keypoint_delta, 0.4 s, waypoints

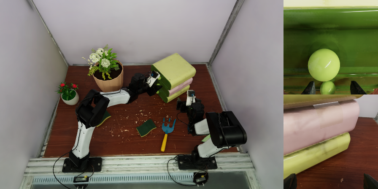R 272 827 519, -2 34 94, 100 -4 3, 89. L 96 778 597, 78 35 51, 55 1 -84, 46. Camera 920, -1 83 56, 100 1 0

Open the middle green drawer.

R500500500 L503518506495513498500515491
